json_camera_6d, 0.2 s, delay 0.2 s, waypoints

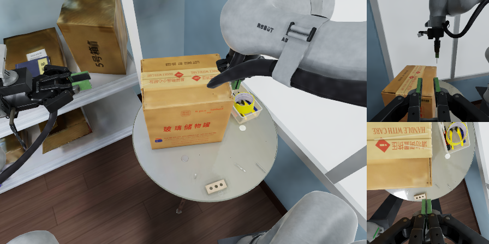R 145 -107 653, -2 54 84, 99 -10 9, 4. L -236 -99 560, 95 -25 17, 31 80 -51, 25. Camera 838, 1 -55 -84
{"right": {"position": [0.145, -0.107, 0.653], "rotation": [-0.134, -0.832, 0.537, 0.991, -0.102, 0.089], "gripper": 0.004}, "left": {"position": [-0.236, -0.099, 0.560], "rotation": [0.010, -0.543, -0.839, 0.306, 0.801, -0.515], "gripper": 0.025}}

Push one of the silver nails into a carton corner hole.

{"right": {"position": [0.146, -0.109, 0.670], "rotation": [-0.137, -0.833, 0.536, 0.990, -0.108, 0.086], "gripper": 0.000}, "left": {"position": [-0.236, -0.099, 0.560], "rotation": [0.011, -0.544, -0.839, 0.306, 0.801, -0.515], "gripper": 0.025}}
